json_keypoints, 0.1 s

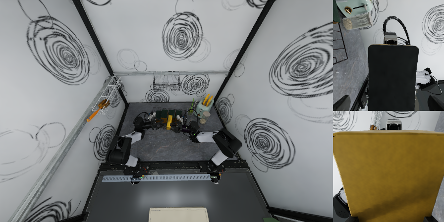R 261 29 227, 18 98 8, 22 4 -97, 59. L 288 95 230, 16 -99 1, -20 -3 98, 91. Camera -129 65 889, 64 -1 -77, -2 -100 0
{"right": {"points": [239.9, -88.3, 216.9, 252.4, 27.7, 265.6, 269.8, 31.1, 188.3]}, "left": {"points": [269.0, 213.5, 228.9, 276.8, 93.6, 284.3, 299.4, 96.5, 175.3]}}

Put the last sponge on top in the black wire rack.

{"right": {"points": [240.0, -88.2, 217.1, 256.9, 28.6, 246.1, 265.4, 30.3, 208.2]}, "left": {"points": [273.3, 189.3, 236.3, 281.4, 69.1, 291.5, 305.5, 72.9, 181.7]}}
